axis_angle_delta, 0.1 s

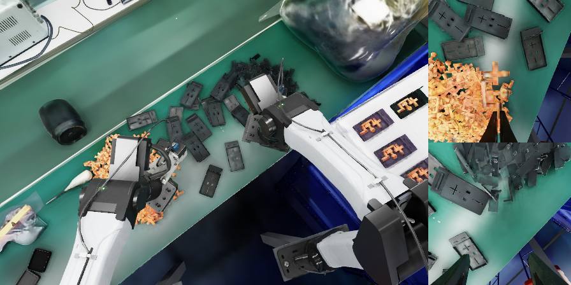R 318 -193 88, 14 -10 -99, -56 -83 1, 67. L 275 86 121, 16 -24 -96, -80 -59 1, 5. Camera 152 -2 779, 27 -8 -96, -31 -95 0

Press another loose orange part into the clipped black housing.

right position: 0.0 0.0 0.0; rotation: -0.98 -0.15 -0.10 0.1; gripper: 6.8
left position: -3.5 -5.2 -1.1; rotation: 0.03 0.07 1.00 14.9; gripper: 0.2
